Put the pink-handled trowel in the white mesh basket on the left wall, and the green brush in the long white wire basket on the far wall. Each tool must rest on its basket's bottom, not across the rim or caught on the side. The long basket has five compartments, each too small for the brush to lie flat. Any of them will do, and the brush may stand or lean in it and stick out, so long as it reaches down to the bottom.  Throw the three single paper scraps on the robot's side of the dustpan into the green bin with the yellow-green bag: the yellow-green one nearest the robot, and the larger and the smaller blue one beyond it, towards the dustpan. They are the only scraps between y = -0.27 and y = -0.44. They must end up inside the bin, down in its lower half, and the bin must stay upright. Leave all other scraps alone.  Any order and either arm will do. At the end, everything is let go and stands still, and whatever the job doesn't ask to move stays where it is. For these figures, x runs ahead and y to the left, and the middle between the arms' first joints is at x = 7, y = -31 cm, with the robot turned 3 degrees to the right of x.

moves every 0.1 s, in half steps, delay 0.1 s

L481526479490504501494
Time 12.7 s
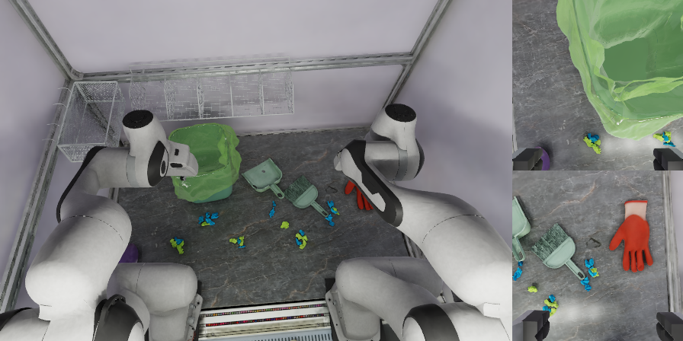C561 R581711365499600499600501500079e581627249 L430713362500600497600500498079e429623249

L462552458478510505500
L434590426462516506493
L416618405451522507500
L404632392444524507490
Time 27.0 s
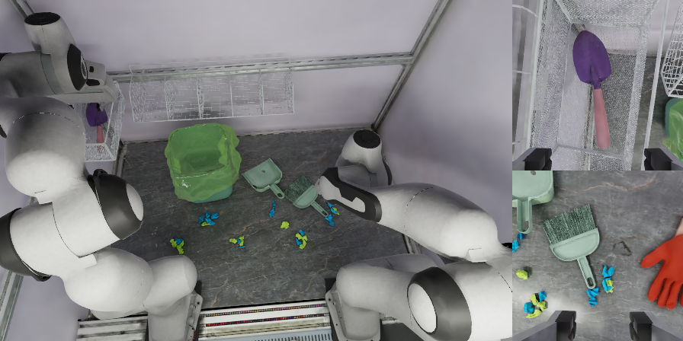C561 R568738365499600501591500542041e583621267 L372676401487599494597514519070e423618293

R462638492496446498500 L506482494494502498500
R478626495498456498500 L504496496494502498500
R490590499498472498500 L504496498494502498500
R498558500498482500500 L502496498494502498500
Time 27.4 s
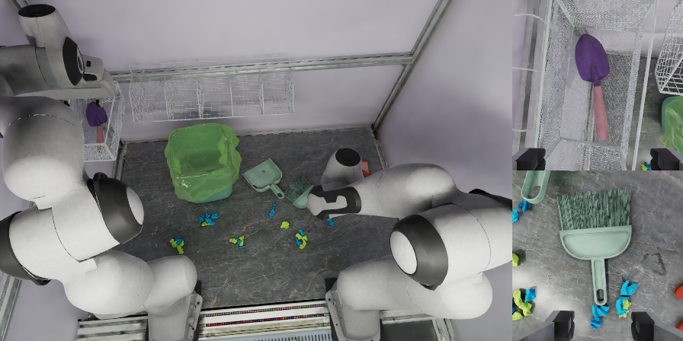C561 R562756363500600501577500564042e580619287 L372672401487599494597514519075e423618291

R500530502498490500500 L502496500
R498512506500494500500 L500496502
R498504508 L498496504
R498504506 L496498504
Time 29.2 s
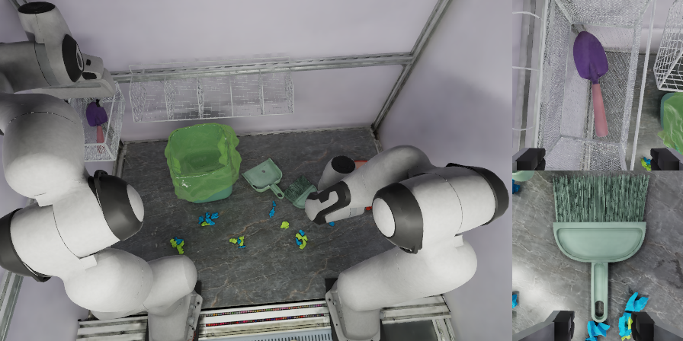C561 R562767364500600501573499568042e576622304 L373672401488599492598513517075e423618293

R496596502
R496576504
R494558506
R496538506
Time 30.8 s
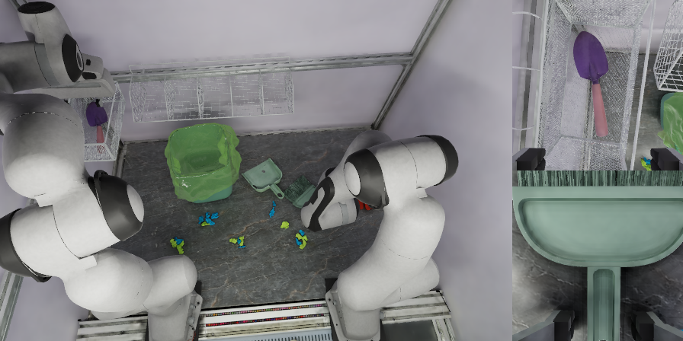C561 R561784363500600500573500569042e570632326 L373672401488599492598514517075e423618293

hold
hold
hold
hold
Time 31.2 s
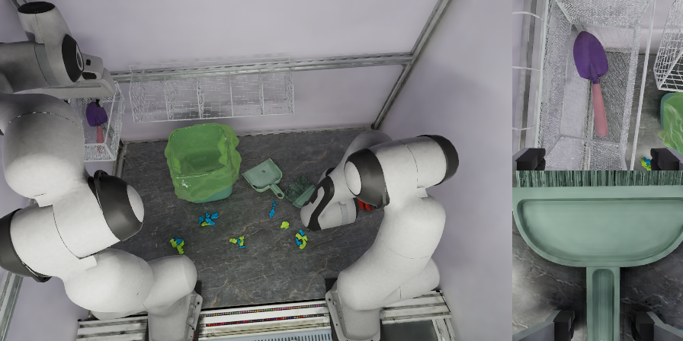C561 R561784363500600500573500568042e570632326 L373672401488599492598513517075e423618293

R500500500500500500460
R500500500500500500460
R500500500500500500473
R500500500500500500479
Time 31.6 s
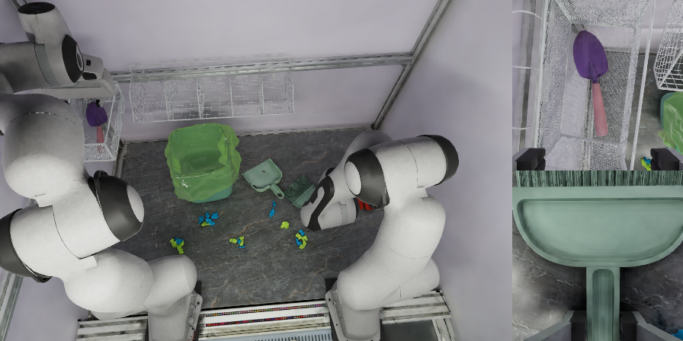C561 R561784363500600500573500568022e570632326 L373672400488599492598513517075e423618292

R500500500500500500479
R500500500500500500479
R502490504
R504478506
R506466506
R506454504
R504416502496502500490
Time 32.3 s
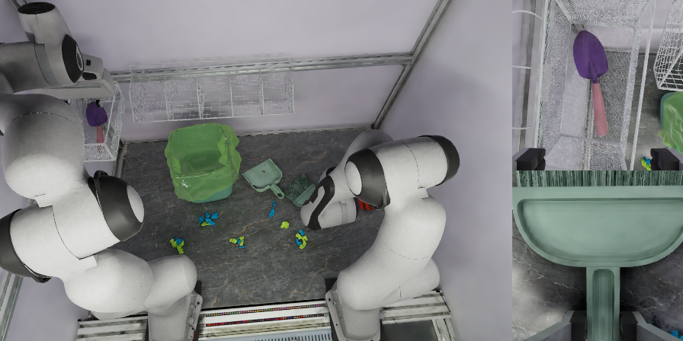C561 R561783365500600501573500568022e571631325 L373672400488599492598513517075e423618292

R502382498496504502490
R484342499487518511490
R466314498481530521490
R442302499472548534490
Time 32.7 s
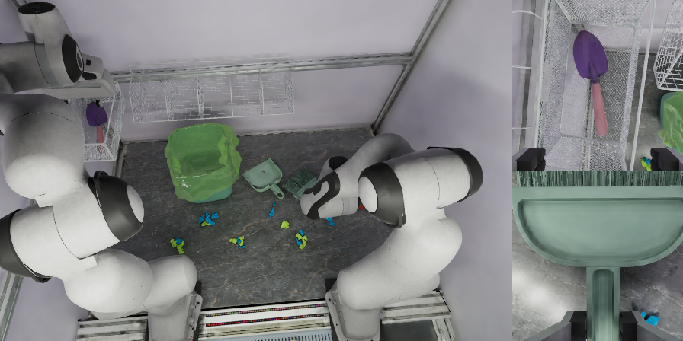C561 R560771367497600496577504564022e574625311 L373672400488599492598513517075e423618292

R424300503465560542490
R416306505461568548490
R414314505455572549490
R415320511453576549490
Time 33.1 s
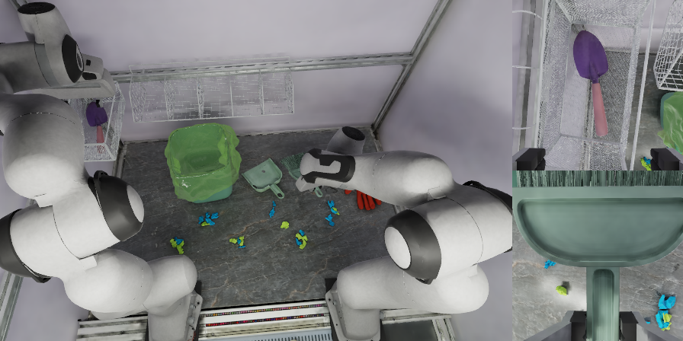C561 R549744370473595485588531536022e579620288 L373672400488599492598513517075e423618292

R417324515451576549490
R420326523449576549490
R422326527447576551490
R428326538445574551490
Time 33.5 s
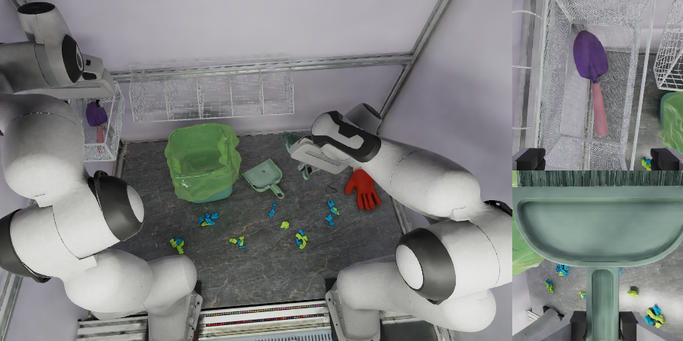C561 R536719375442580483582557491022e581619280 L373672400488599492598513517075e423618292

R431326544445570553490
R439328554443564553490
R442328563441560555490
R450332573441556557490
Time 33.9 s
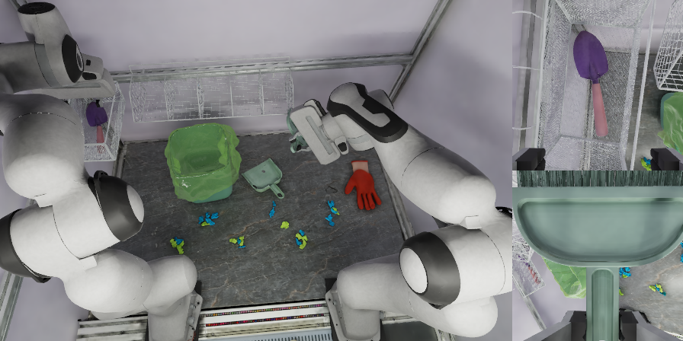C561 R526695384418557493552569450022e583620278 L373672400488599492598513517075e423618292

R455338581441554557490
R458344592440552559490
R460350600440552559490
R461360610441552557490
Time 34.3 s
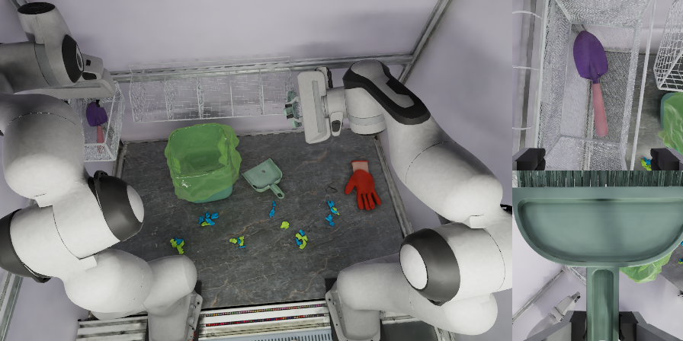C561 R520671398405529510510562422022e583619280 L373672400488599492598513517075e423618292

R461366616443552555490
R462408626447546551490
R464446634451540545490
R471486622462528536490
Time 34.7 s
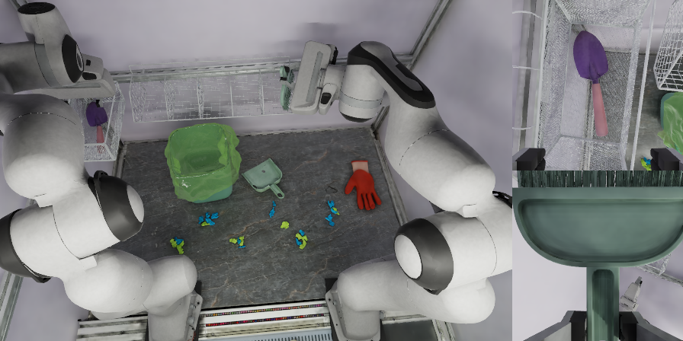C561 R516653416406507534471538412022e581619286 L373672400488599492598513517075e423618292

R475510609470520526490
R482508573481510515490
R486496541489504509490
R487480515494500506490
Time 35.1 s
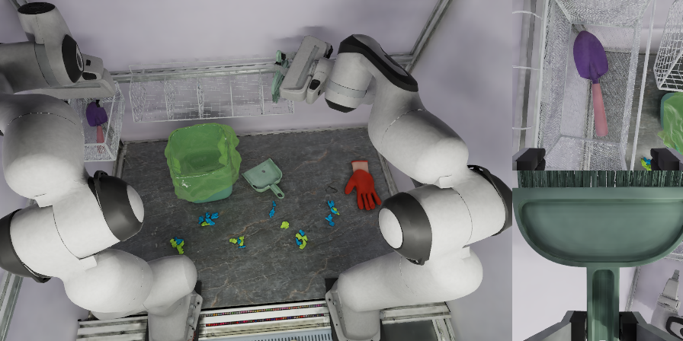C561 R514657431410501544457522412022e578621297 L373672400488599492598513517075e423618292

R490472501496498506490
R490472495
R490474493
R492480492
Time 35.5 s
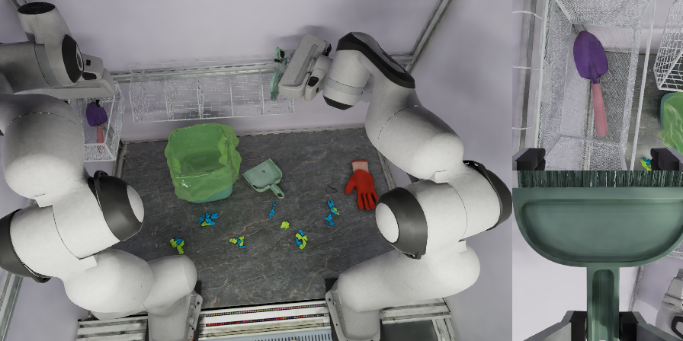C561 R513656433410500544456520412022e577621299 L373672400488599492598513518075e423618292

R496488492
R502494492
R504498494
R504500494
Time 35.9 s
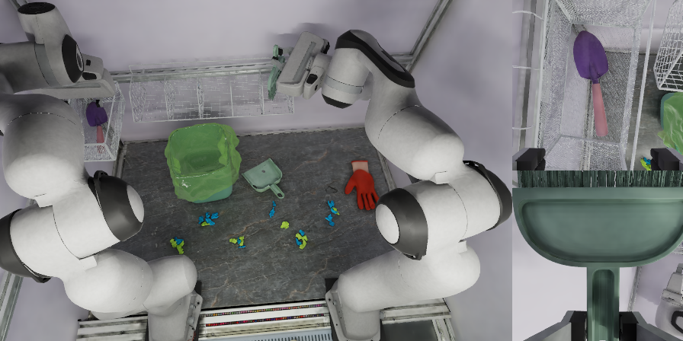C561 R512653433410499544457518412022e577621299 L373672400488599492598513518075e423618292

R504502494
R502504494
R500504494
R500506494
R500504496
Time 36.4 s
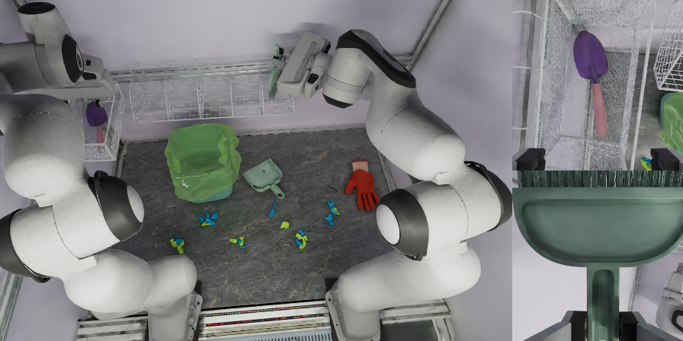C561 R512653433410499544457518412022e577621299 L373672400488599492598513518075e423618292

R500504496
hold
hold
hold
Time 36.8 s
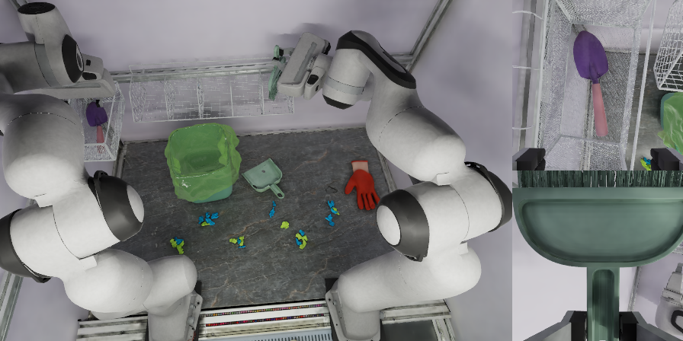C561 R512654432410499544457518412022e577621298 L373672400488599492598513518075e423618292

hold
hold
R502522506
R501544510498500500490
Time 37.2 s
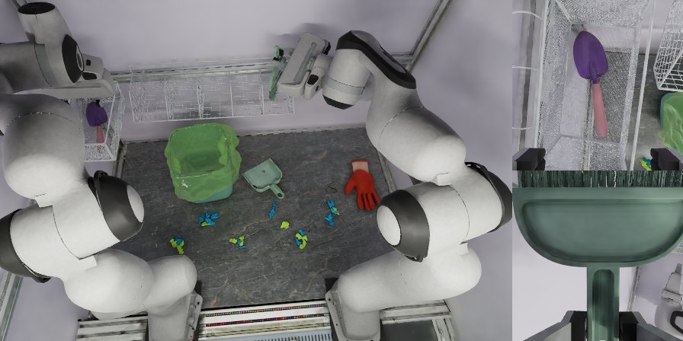C561 R512654432410500544457518412022e577621298 L373672400488599492598513518075e423618292

R503564516
R503578522498500502490
R502582530498500506490
R500580534498500508490
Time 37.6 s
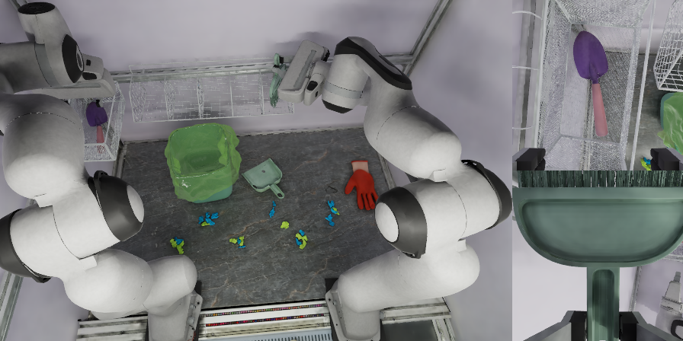C561 R513662432410503544457516411022e577621300 L373672400488599492598513518075e423618292

R502574540497500510490
R503568544497500510490
R503554542499500512490
R502546540499500510490
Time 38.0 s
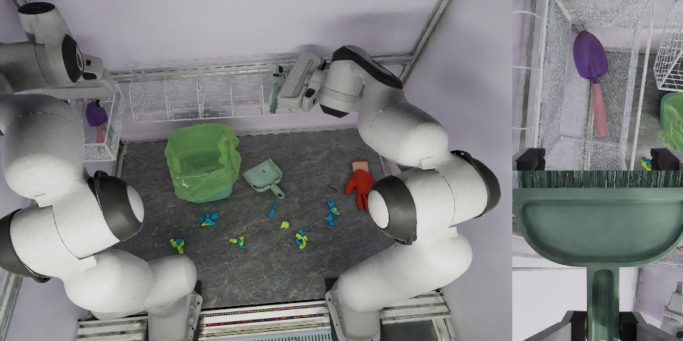C561 R514673435410504544457513411022e575623306 L373672400488599492598513518075e423618292

R498540536499500510490
R496538532500498508490
R496534526500498508490
R497532524502498506490
